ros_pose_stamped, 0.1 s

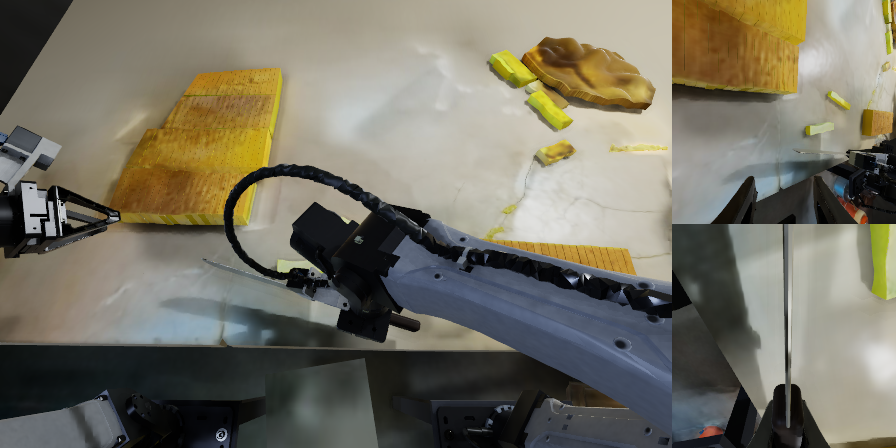R 166 -49 49, -1 -3 -100, 96 -28 0, 16. L 260 311 177, 38 -56 -74, 1 -79 61, 42. Camera 64 -7 557, 45 1 -89, 0 -100 -1
right_pose: {position: {x: 0.1658, y: -0.0492, z: 0.0490}, orientation: {x: 0.799, y: 0.601, z: -0.013, w: 0.009}}
right_gripper: {position: 0.0160}
left_pose: {position: {x: 0.2602, y: 0.3108, z: 0.1768}, orientation: {x: 0.929, y: 0.065, z: 0.181, w: 0.316}}
left_gripper: {position: 0.0417}

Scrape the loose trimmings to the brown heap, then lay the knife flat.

right_pose: {position: {x: 0.1663, y: -0.0473, z: 0.0475}, orientation: {x: 0.801, y: 0.598, z: -0.017, w: 0.014}}
right_gripper: {position: 0.0000}
left_pose: {position: {x: 0.2601, y: 0.3108, z: 0.1767}, orientation: {x: 0.929, y: 0.065, z: 0.180, w: 0.316}}
left_gripper: {position: 0.0420}
